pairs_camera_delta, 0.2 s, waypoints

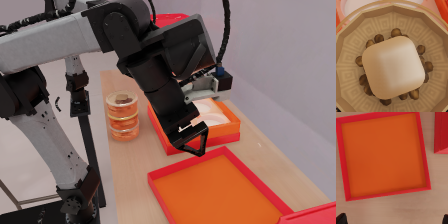R 43 45 471, 43 68 60, 30 52 -80, 93. L -90 -135 870, 53 71 46, -1 55 -84, 87. Camera 586, 1 -84 -54

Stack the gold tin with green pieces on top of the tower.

R: position x=+0 y=+0 z=+0 rotation rx=+0.4 ry=-0.2 rz=+0.0 grip=+1 | L: position x=-73 y=-6 z=-28 rotation rx=-0.1 ry=+2.9 rz=+2.2 grip=-26
